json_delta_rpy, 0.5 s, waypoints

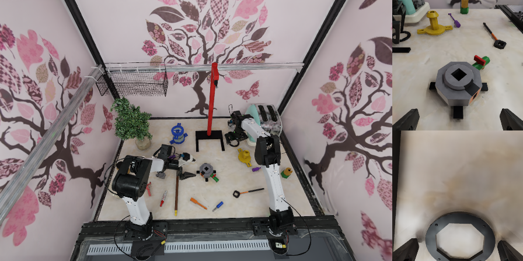R 507 -206 17, 11 4 -99, 25 -97 -1, 87. L 291 76 75, 0 -93 -37, -100 0 -1, 87. Camera -127 63 894, 65 -1 -76, -3 -100 -1

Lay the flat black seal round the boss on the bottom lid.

{"right": {"position": {"x": 4.8, "y": 0.4, "z": -0.8}, "rotation": {"roll": 0.4, "pitch": -1.2, "yaw": 0.0}, "grip": 0.99}, "left": {"grip": 1.00}}
